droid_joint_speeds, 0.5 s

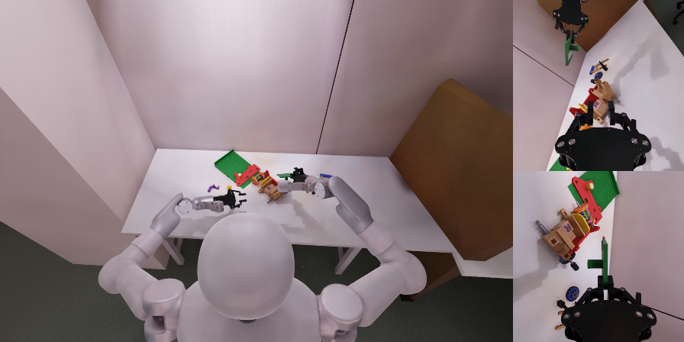R joints 67 54 -59 -103 -5 24 49, 570 -156 227, 69 41 -60, 63 7 77, 6. L joints -47 50 61 -82 -24 -33 -35, 498 67 153, 28 -95 -14, -71 -11 -69, 22. Camera -122 -31 1109, 63 4 -78, 4 -100 -1

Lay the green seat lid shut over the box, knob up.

[0.03, -0.10, 0.07, -0.22, 0.01, 0.25, 0.19, 1.00, 0.00, 0.00, 0.00, 0.00, 0.00, 0.00, 0.00, 0.69]
